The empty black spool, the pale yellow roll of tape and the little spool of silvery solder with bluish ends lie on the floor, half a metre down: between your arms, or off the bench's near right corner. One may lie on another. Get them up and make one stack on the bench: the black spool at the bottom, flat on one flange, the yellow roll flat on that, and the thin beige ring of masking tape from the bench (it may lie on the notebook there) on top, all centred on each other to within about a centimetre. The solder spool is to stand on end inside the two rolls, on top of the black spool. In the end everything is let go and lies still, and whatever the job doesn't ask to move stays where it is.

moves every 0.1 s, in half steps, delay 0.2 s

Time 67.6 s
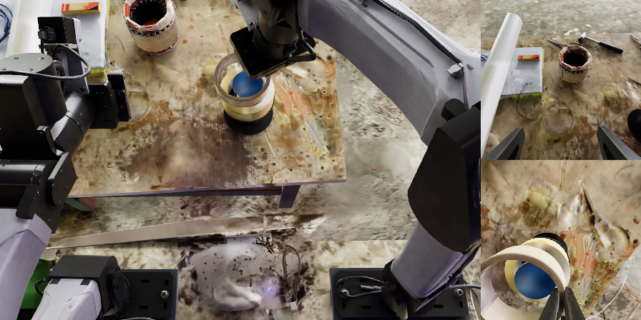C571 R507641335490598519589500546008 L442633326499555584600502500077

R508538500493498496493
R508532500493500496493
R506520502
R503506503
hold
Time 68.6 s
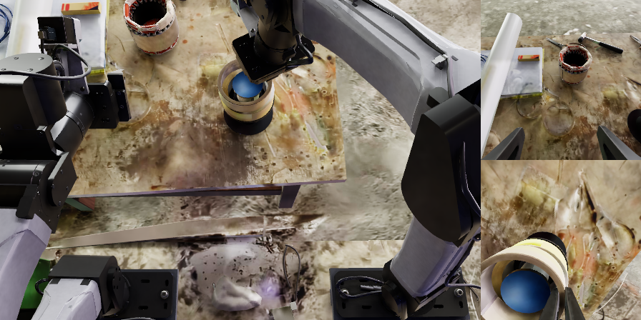C571 R508646336492598517589499546008 L442633326499555584600502500077

R506494502500500500512
R504490501
R501470498
R499448497
R502426486503496503538
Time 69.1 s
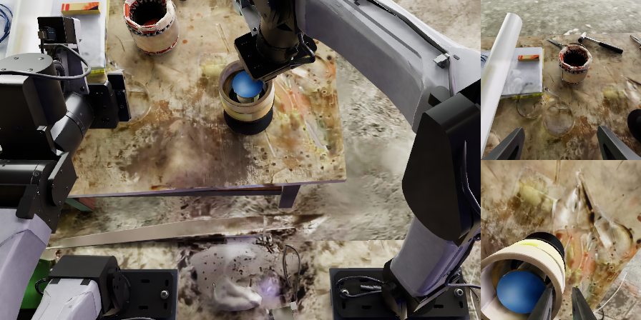C571 R509646336492598517589499546021 L442633326499555584600502500077

R506418468503492503538
R517432434503488505520
R519428412506486506500
R521432400510484509500
R516446402508484509500
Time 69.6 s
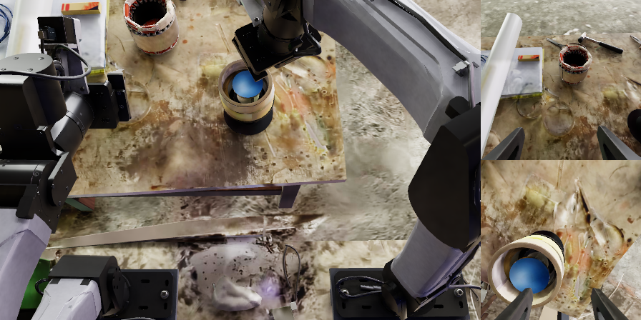C571 R510638334491598519588499548059 L442633326499554584600502500077

R509464413504484508500
R504478426501486504500
R503482436499488504500
R501482444498488506500
R501482450498490506500
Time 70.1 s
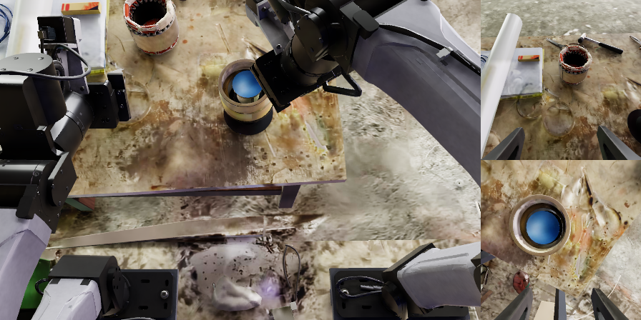C571 R515631320487596524584498554059 L442633326499554584600502500077

R500482454500490506500
R498482453498490506500
R495484455498490506500
R497482455498492506500
R497486457498492506500
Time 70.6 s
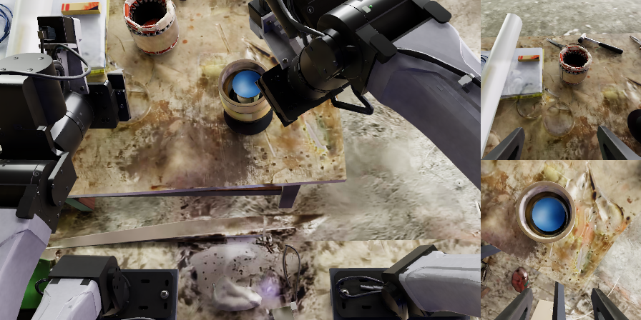C571 R516630316486596525583498556059 L442633326499554584600502500077

R497486461498492506500
R497486463496494505500
R496488467496494505500
R495488469496494505500
R495488469496494505500
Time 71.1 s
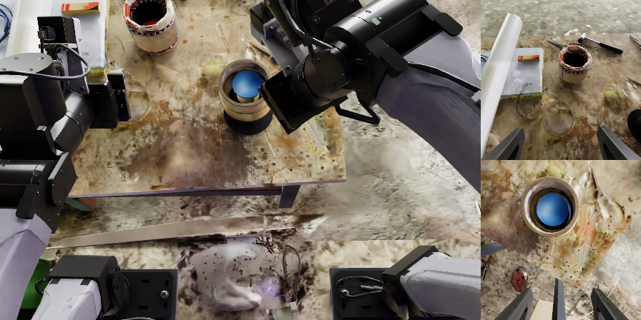C571 R517630314485595526582498557059 L442633326499554584600502500077

R494488471496494505500
R494488471496494505500
R495490475497496503500
R499496483
R500500492
hold
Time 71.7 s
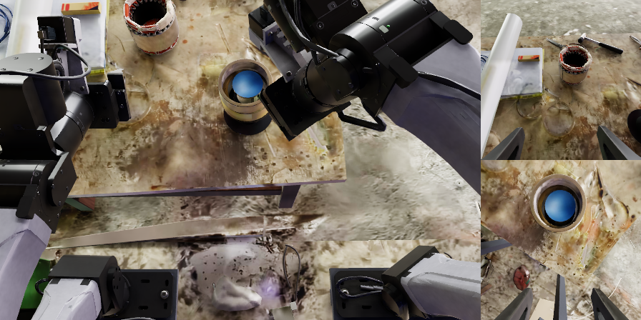C571 R516628311482595525581499559059 L442633326499554584600502500077

hold
hold
hold
hold
hold
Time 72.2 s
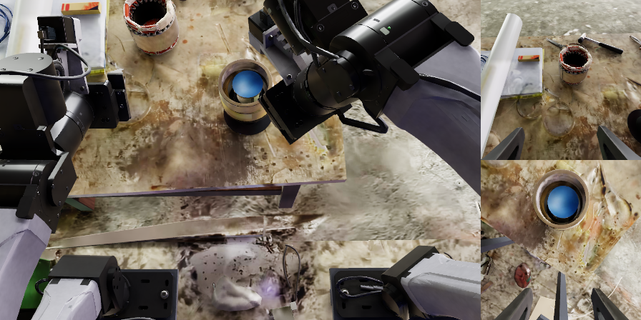C571 R516628310482595524581500559059 L442633326499554584600502500077

hold
hold
hold
hold
hold
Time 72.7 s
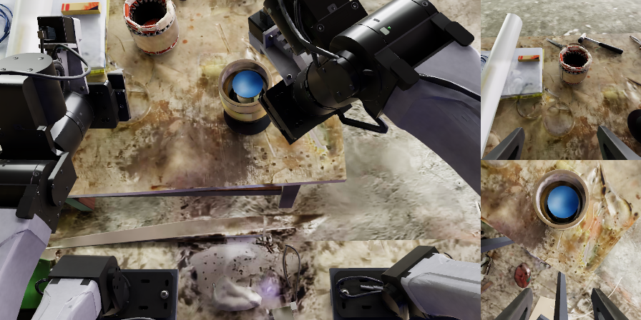C571 R516628310482595524581500559059 L442633326499554584600502500077

hold
hold
hold
hold
hold
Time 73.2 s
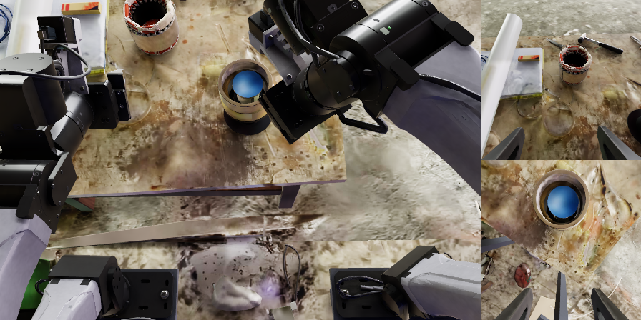C571 R516628310482595524581500559059 L442633326499554584600502500077

done
